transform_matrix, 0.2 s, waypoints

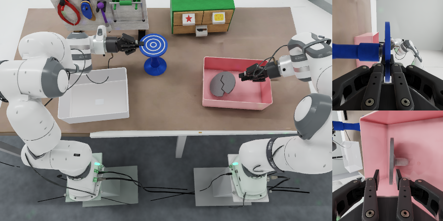R 383 -367 119, 6 83 -56, -3 -56 -83, 34. L 530 111 179, 0 -100 0, 3 0 100, 10. Camera -192 -12 1110, 38 1 -92, 0 -100 -1
right matrix: 0.998 -0.032 0.059 0.383 -0.067 -0.559 0.826 -0.367 0.006 -0.829 -0.560 0.119; gripper: 0.034
left matrix: 1.000 0.029 -0.001 0.530 -0.001 -0.002 -1.000 0.111 -0.029 1.000 -0.002 0.179; gripper: 0.010

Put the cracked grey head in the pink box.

right matrix: 0.996 -0.049 0.073 0.377 -0.088 -0.561 0.823 -0.363 0.000 -0.826 -0.563 0.131
left matrix: 1.000 0.001 -0.010 0.532 -0.010 0.012 -1.000 0.111 -0.001 1.000 0.012 0.173; gripper: 0.000
